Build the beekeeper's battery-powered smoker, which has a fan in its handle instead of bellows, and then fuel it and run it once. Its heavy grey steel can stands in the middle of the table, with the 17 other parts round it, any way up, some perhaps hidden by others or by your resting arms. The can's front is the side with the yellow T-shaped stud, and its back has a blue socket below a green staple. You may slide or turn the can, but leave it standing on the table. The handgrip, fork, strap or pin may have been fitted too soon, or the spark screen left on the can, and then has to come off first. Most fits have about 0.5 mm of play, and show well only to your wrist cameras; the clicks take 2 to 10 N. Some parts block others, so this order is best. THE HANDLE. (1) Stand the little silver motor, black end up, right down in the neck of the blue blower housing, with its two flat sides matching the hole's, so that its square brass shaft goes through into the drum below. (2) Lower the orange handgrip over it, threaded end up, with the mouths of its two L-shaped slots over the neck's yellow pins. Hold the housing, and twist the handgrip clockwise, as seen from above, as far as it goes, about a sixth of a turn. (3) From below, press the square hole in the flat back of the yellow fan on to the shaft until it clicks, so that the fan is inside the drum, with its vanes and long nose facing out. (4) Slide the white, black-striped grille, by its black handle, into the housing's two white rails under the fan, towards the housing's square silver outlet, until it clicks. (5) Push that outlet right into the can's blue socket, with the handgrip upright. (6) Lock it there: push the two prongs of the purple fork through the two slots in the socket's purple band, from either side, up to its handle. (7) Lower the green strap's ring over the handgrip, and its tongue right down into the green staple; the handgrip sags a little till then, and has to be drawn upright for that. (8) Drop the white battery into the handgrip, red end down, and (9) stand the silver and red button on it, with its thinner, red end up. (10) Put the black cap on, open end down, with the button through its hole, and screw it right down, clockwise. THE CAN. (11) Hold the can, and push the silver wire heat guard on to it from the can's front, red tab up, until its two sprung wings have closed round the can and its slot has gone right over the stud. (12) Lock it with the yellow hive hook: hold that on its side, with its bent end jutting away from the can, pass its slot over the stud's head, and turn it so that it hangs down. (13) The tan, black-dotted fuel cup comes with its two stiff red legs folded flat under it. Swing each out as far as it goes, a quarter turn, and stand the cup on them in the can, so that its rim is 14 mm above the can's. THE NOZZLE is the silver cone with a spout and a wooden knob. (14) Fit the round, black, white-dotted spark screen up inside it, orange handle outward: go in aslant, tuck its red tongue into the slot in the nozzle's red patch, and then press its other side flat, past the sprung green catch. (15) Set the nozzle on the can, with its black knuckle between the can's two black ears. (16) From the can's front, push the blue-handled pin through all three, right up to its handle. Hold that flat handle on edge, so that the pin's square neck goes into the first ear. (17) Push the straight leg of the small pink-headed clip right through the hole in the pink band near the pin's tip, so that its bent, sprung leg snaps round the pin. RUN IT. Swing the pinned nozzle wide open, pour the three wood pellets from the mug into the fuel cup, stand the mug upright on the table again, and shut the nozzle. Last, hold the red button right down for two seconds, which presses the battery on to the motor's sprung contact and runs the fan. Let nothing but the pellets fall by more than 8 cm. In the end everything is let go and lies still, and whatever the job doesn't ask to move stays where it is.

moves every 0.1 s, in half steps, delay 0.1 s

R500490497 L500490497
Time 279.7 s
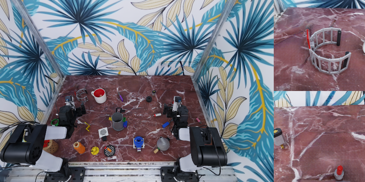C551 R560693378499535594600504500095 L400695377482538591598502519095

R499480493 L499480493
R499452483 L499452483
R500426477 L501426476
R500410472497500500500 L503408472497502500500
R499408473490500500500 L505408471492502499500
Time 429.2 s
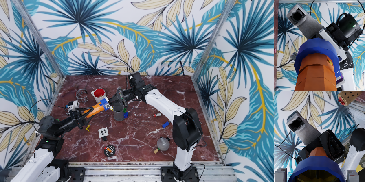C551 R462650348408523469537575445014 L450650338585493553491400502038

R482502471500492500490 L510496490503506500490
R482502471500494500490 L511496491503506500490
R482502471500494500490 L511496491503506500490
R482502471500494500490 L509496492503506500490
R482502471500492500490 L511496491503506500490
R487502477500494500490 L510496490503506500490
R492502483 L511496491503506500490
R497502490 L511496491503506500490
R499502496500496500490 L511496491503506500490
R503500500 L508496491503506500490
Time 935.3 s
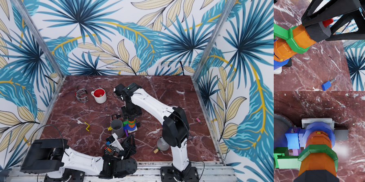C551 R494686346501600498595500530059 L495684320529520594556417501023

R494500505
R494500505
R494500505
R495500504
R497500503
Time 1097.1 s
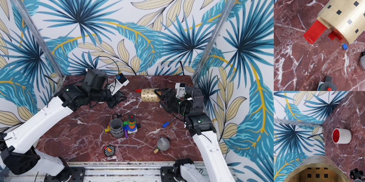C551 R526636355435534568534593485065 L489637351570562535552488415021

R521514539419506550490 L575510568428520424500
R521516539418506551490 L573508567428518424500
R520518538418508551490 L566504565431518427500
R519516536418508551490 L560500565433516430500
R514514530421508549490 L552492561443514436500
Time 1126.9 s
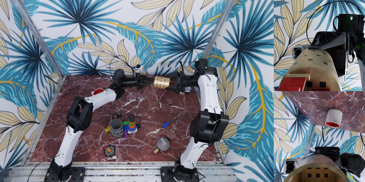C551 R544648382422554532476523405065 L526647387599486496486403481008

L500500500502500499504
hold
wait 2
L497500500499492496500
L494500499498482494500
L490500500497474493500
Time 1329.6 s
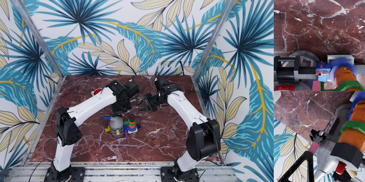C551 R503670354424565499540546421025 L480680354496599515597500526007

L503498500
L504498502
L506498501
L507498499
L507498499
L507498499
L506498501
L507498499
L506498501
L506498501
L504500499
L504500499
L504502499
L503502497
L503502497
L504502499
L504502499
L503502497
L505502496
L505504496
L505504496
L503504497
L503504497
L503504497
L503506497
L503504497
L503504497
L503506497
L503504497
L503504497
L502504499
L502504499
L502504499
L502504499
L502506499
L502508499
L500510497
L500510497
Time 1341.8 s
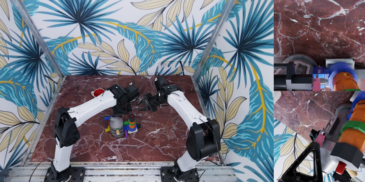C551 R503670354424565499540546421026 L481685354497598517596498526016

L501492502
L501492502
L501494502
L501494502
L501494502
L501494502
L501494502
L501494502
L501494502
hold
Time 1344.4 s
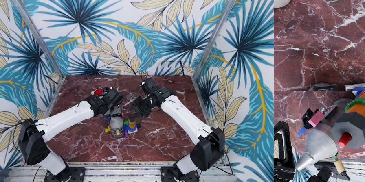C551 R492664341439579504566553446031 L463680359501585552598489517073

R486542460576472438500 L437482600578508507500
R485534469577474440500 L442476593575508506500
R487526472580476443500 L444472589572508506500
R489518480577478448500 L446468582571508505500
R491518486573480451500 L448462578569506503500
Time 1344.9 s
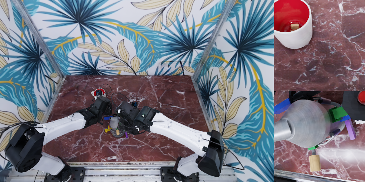C551 R483672324464590525591539490031 L448690371498565576599494508073

R493520495568484453500 L454458571567506503500
R493522495564486456500 L458464565562508504500
R496520498558488461500 L464472555555508504500
R499514498554490464500 L468474546549510504500
R502512509544494472500 L481478536544510500500
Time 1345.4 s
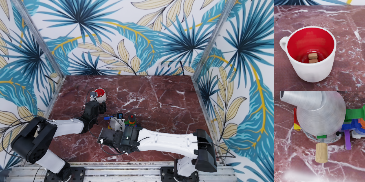C551 R478675317477585547597517515031 L438693381496544590600497506073

R504512515538496477500 L486486527540508499500
R509510527529500485500 L494500518532506498500
R510512528522502490500 L496510511526506497500
R510512525517502492500 L496508508522504495500
R509512524515502493500 L495508507520502496500
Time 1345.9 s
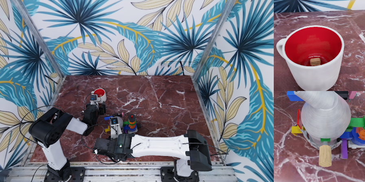C551 R476677316483579559597504523031 L436701385498534594600499502073

R509510521513502494500 L495502509519502495500
R511508520513504494500 L493498511517502496500
R514506520512504493500 L493488516517502496500
R514504520512504493500 L492480519517502496500
R515504519512504493500 L496474521517502496500
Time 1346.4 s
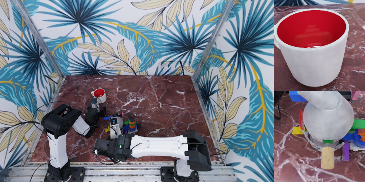C551 R475678317482578560597504524031 L435709386498532595600499502073

R515504519511506494500 L497472518515502496500
R515504519511506494500 L497472513515502496500
R515504519511506494500 L496472508513502497500
R514506517511506494500 L495474507512502498500
R514504517511506494500 L495474507512502498500
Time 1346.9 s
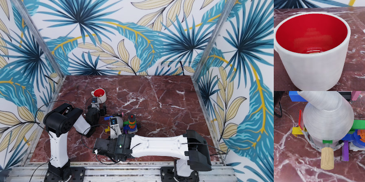C551 R475678317482578560597503524031 L435709388499530595600498502073

R514504517511506494500 L495476507512502498500
R514504517511506494500 L495476507512502498500
R514504517511506494500 L495474507512502498500
R514504517511506494500 L495476507512502498500
R514504514509504495500 L495476507512502498500
R512502511507504497500 L495476507512502498500
R506500508 L495476507512502498500
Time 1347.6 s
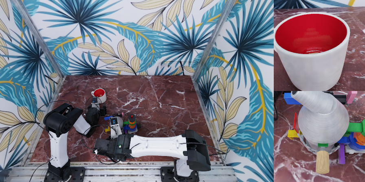C551 R476679318485577562597501523031 L435709388499530595600499502073

R501498504 L495476507512502498500
R503498503 L494478505510500497500
L497484503506500498500
L500490500
L500496497
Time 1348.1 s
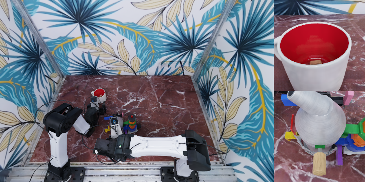C551 R477679319486576563597500522031 L435707389499526597600498502073

L499494498
L499494498
L499494498
L499494498
L499496498
L499496498
L499496498
L499496498
L499496498
L499496498
L500496497
L500496497
L499496498
L499496498
R499504508 L498502507502500499521
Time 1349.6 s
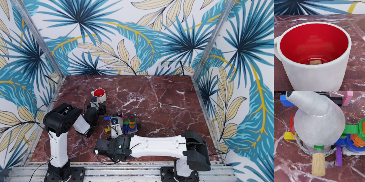C551 R477679319486576564598499522031 L435707389499526597600498501073

R500510516 L497508515503502500521
R496518521 L498512523503502500511
R492520519 L501518530
R488522517 L504516533
R484526515 L505512535
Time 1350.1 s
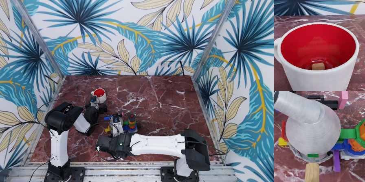C551 R478681322487575565598500519031 L434708391499525597600497501094

R484530515 L504512533
R483534514497494497500 L504516533
R483530508497494497500 L504522530
R484524500496494498500 L503526526494502502500
R486518496496494498500 L502528522494502502500
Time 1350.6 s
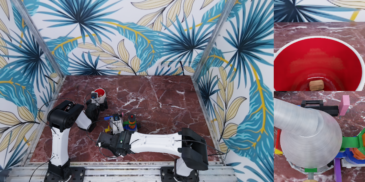C551 R477684327487574566598501519031 L434707399500522598600496501094

R489516493495494497500 L502526519493500503500
R492516493495494497500 L502526519494500502500
R492516493493494495500 L504524520494500502500
R492516493493494495500 L501526517494500502500
R492516493495494497500 L500526510493502503500
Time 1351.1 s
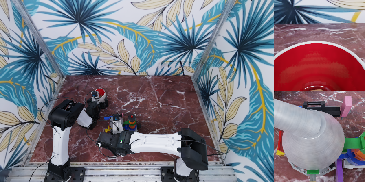C551 R477684327486574566598501519031 L434708402500522598600496501094

R491516492495494497500 L501522504493502503500
R491516492495494497500 L503522503494502502500
R492516493493494495500 L504520502494500502500
R491516492493494495500 L503518503
R491516492493494495500 L503518503
R491516492493494495500 L503518503
R492516491493494495500 L503518503
R492516491493494495500 L503516503
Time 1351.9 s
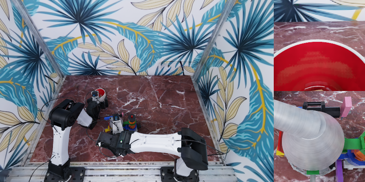C551 R477684327486574566598501519031 L434709403500523597600497501094

R492514493495494497500 L503516503
R492510493496494498500 L503516503
R493510495496496498500 L503516503
R493510495 L503516503
R495510494 L504516502
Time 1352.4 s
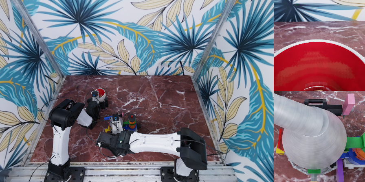C551 R477685327486574565598500520031 L434709403500523597600497501094

R495510494 L503514500
R495510494 L502508499
R495510494 L503504500
R495510494
R493508495
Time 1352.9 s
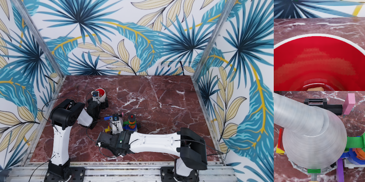C551 R477685327486575565598501520031 L434711403500525597600497501094

R495506497
R496502498
hold
hold
hold
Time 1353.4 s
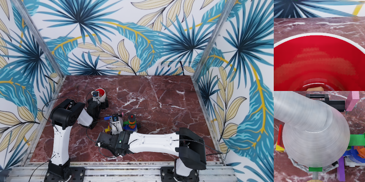C551 R476686326486576564598500521031 L434711403500525597600497501094

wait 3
R497502503 L500500503
R497504505 L498500507
R497504505 L499500506
R498504504
hold
hold
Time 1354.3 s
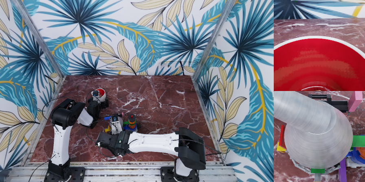C551 R476687326486576564598500522031 L434711404500524597600497501094

hold
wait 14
R500500500500500500495
R500500500500500500495
R500500500500500500495
R500500500500500500495
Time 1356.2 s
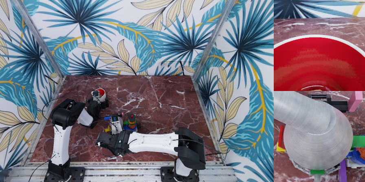C551 R476687327486576564598500521027 L434711404500525597600497501094

R500500500500500500495
R500500500500500500495
R500500500500500500495
R500500500500500500495
R500500500500500500495
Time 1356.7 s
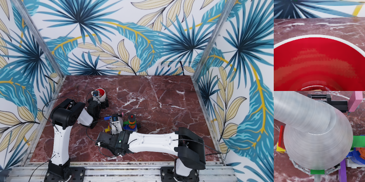C551 R476687327486576564598500521018 L434711404500525597600497501094

R500500500500500500495
R500500500502500499495
R500500500500500500495
R500500500500500500495
R500500500500500500509
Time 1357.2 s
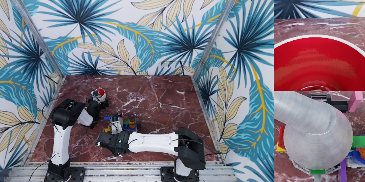C551 R476687327486576564598500521016 L434711404500525597600498501094

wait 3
R501492502
R501484504
R499476506
R499468508
R497460513
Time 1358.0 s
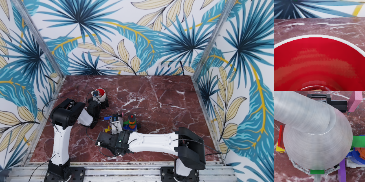C551 R476687327486576563598500522016 L434711404500525597600498501094

R496454514
R494450518
R495448519507500502500
R495456517507500502500
R496462514507500502500
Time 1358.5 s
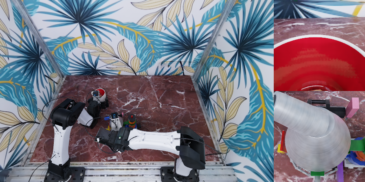C551 R476684328487578561597499523016 L434711404500525597600498501094

R494466512507502505500
R494466512507502505500
R494466512507504505500
R494466512507504505500
R494468512508504507500
R494468512508504507500
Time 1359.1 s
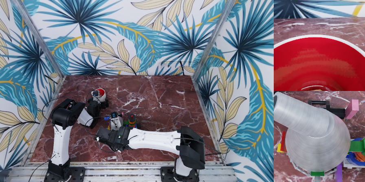C551 R476683328487578561597498523016 L434711404500525597600498501094

R494468512508504507500
R494468512508502507500
R494468512508502507500
R494468512508504507500
R494468512508504507500
R494468512508504507500
R494468512508504507500
R494468512508504507500
R494470512508502507500
R495476509507502505500
R498482507505502503500
R498482507505502503500
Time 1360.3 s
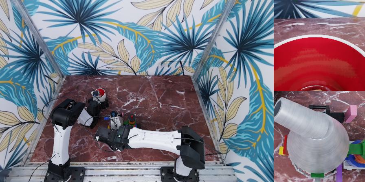C551 R475681329487578562597498523016 L434711404500525597600498501094

R498484507505502503500
R497486505505502503500
R497486505505502503500
R498492504505502503500
R498498501505502503500
R499506498505502503500
R499512496505502503500
R501518494505502503500
R504522492
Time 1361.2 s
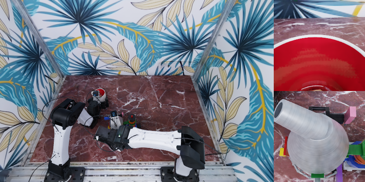C551 R475681329487577562598499522016 L434711404500525597600498501094

R504526489
R504526489
R504520492
R504524489
R504528486
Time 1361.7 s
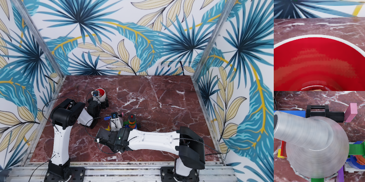C551 R475684329487575565598500521016 L434711404500525597600498501094

R506528485
R504524486
R504522486
R505522483
R505522483495496497500
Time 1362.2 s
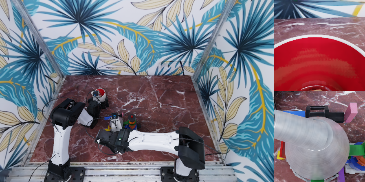C551 R475684329486574566598500520016 L434711404500525597600498501094

R505522483495496497500
R505522483495496497500
R505522483495496497500
R505522483495496497500
R506522485495496497500
R506522485495496497500
R504522486492498496500
R504522486492496493500
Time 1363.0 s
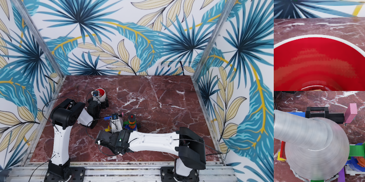C551 R475684329486573567598501520016 L434711404500525597600498501094

R504522486491496495500
R504522486491496495500
R504522486491496495500
R506522485491496495500
R506522485491496495500
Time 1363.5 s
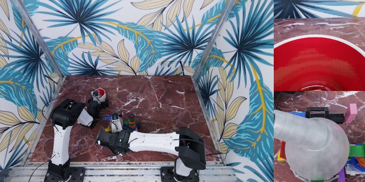C551 R475684329486572567598501520016 L434711404500525597600498501094

R504520486492498493500
R504520486492498493500
R504520486492498493500
R504520486492496493500
R504520486492496493500
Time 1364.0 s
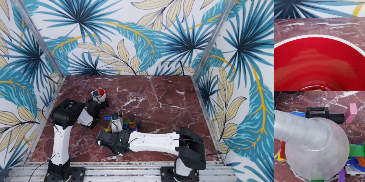C551 R475684329486572567598501520016 L434711404500525597600498501094

R504520486492496493500
R504520486492496493500
R504520486492496493500
R504520486492496493500
R504518486492498493500
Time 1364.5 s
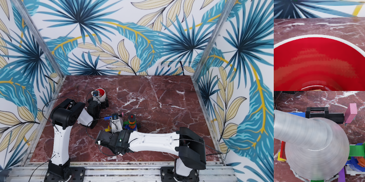C551 R475684329486572567598501520016 L434711404500525597600498501094

R503518487493498495500
R503518487493498495514
R503518487493496495512
R502512493496498495506
R495488509
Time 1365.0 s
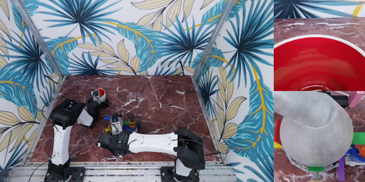C551 R477689326487577562597498523027 L434711404500525597600498501094

R493478516508504507500
R491476518509504508500
R492474519509506508500
R492474519511506507500
R492474519511506507500
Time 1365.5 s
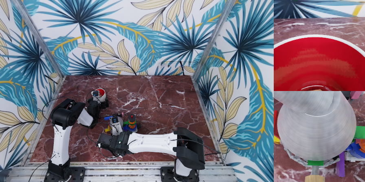C551 R477690325488579561597497524027 L434711404500525597600498501094

R492474519511506507500
R492474519511506507500
R492474519511506507500
R491474520511506507500
R492474519511506507500
R492474519511504507500
R492474519511504507500
R492476519511504507500
R492476519511504507500
R492476519509504505500
R494476518509504505500
R494476518509504505500
R494476518509504505500
R494476518509504505500
R494476518509504505500
R491478515508504507500
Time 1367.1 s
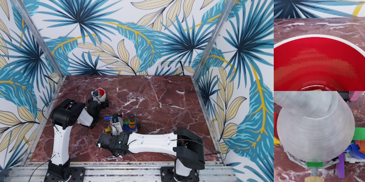C551 R477690325488578562597497523027 L434711404500525597600498501094

R492482512507502505500
R495488507
R498492504
R498494504
R497494503
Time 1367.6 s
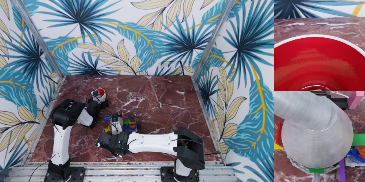C551 R476688326487576564598498522027 L434711404500525597600498501094

R497494503
R497494503
R497494503
R497494503
R497494503
R498496501
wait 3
R500498500500500500495
R501498502500500500495
R501498502500500500491
